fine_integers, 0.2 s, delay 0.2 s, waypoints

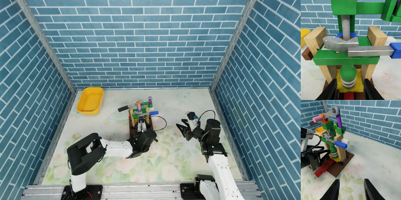R 287 -216 216, 72 62 -30, 65 -76 -2, 40. L 348 1 128, 97 9 -24, 9 -100 1, 44. Camera -126 -45 914, 64 -1 -77, -2 -100 0
28681,-21644,21633,-21082,-7647,-15293,4028,34785,67,12785,-24318,-1219,-19032,4365

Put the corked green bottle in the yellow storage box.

28466,-21921,22658,-20312,-8182,-15203,4122,35023,370,13012,-24054,-1420,-18982,4430
